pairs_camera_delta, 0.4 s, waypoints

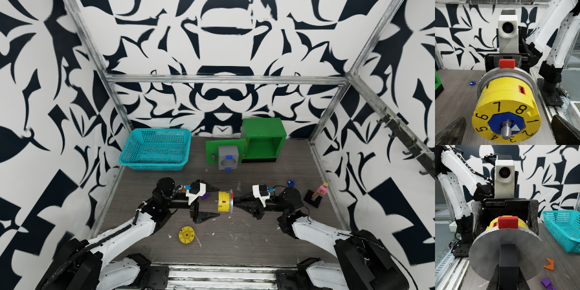R 68 206 657, -100 -4 -3, 1 -75 66, 14. L -5 202 650, 100 5 5, 0 75 -66, 92. Camera 873, 1 -65 -76

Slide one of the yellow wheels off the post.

R: position x=+0 y=+0 z=+0 rotation rx=-0.1 ry=+0.0 rz=-0.1 grip=-14 | L: position x=+2 y=-3 z=-1 rotation rx=+0.3 ry=+0.1 rz=-0.3 grip=+1
